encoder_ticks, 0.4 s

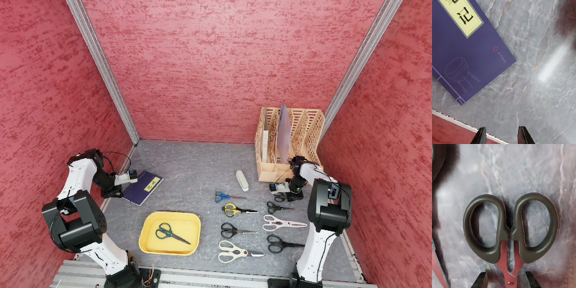R joints -8 120 86 -57 0 -96, 378 -358 14, -3 0 -100, 100 -3 -3, 30. L joints 30 99 84 -75 10 89, 285 435 129, 7 -15 -99, -86 -51 1, 29. Camera -86 -17 862, 69 5 -72, 7 -100 0
1957,3417,3021,1399,2048,954,30,2385,3175,3005,1190,2159,3064,29

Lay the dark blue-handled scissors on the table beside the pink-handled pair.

1993,3371,3098,1285,2029,1003,31,2385,3175,3005,1190,2159,3064,30
